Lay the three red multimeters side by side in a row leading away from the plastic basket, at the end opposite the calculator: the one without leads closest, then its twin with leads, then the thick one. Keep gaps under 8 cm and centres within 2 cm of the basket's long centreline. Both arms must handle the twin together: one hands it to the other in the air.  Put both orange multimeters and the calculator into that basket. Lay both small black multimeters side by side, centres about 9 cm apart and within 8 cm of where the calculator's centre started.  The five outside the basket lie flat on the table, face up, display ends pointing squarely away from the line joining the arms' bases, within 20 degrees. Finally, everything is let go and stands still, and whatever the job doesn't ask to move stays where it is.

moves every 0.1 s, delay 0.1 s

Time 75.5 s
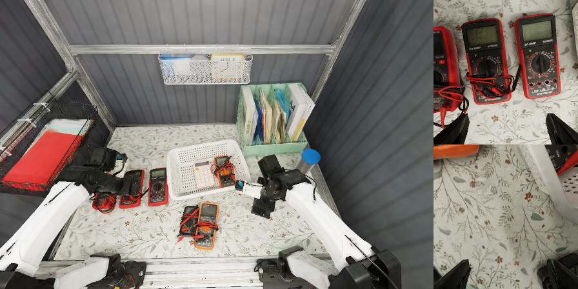C551 R534671312481598511516492598086 L409663322499595532600501501085

R449500467489441496500
R450499470489441495500
R452501473490441493500
R454501475490441491500
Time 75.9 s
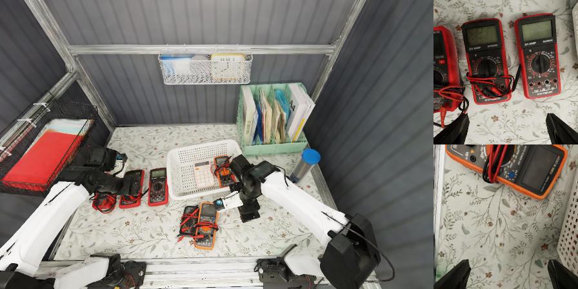C551 R515671306485599493456499590086 L409663322499595532600501501085

R456503475491441489500
R459504477492441488500
R464506480494444486500
R468507482495447485500
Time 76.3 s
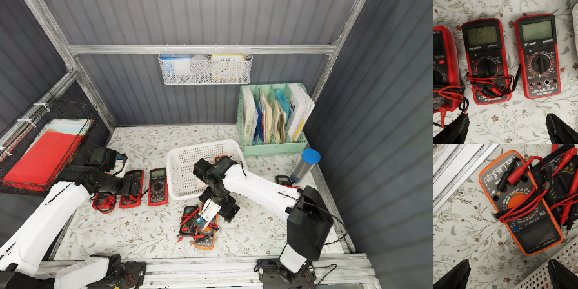C551 R494672302498599485413506549086 L409663322499595532600501501085

R477512485497458487500
R484516487498467489500
R499522490498480491500
R504526493498490492500
